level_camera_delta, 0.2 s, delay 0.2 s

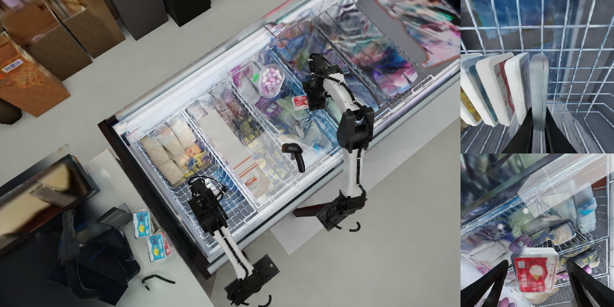R 352 1195 514, 0 100 0, 19 0 -98, 87. L -106 1479 88, -1 100 0, 60 0 -80, 15. Camera 1620, 0 97 23, 100 0 0

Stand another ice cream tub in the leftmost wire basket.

R500500500500500500499 L502501497499500500497
